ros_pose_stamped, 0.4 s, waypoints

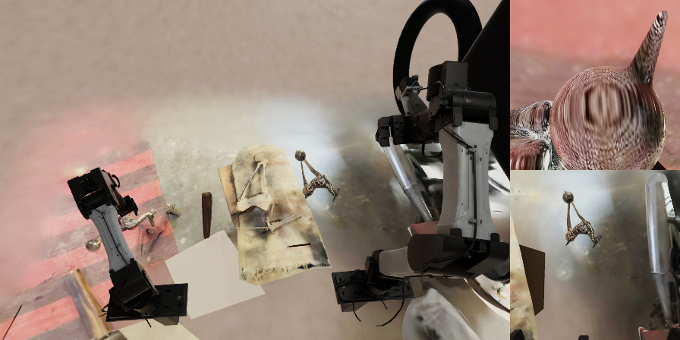R 278 -354 615, 50 -1 -87, 1 -100 1, 95. L 392 521 28, -12 -7 -99, 53 -85 -1, 66. Camera -189 27 1196, 56 -3 -83, -7 -100 0
right_pose: {position: {x: 0.2778, y: -0.3544, z: 0.6150}, orientation: {x: 0.966, y: 0.004, z: 0.257, w: 0.004}}
right_gripper: {position: 0.0946}
left_pose: {position: {x: 0.3924, y: 0.5214, z: 0.0283}, orientation: {x: 0.959, y: 0.273, z: -0.070, w: 0.017}}
left_gripper: {position: 0.0661}

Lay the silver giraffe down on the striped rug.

right_pose: {position: {x: 0.2777, y: -0.3544, z: 0.6151}, orientation: {x: 0.966, y: 0.004, z: 0.257, w: 0.004}}
left_pose: {position: {x: 0.3965, y: 0.5220, z: 0.0475}, orientation: {x: 0.960, y: 0.273, z: -0.064, w: 0.018}}
left_gripper: {position: 0.0678}
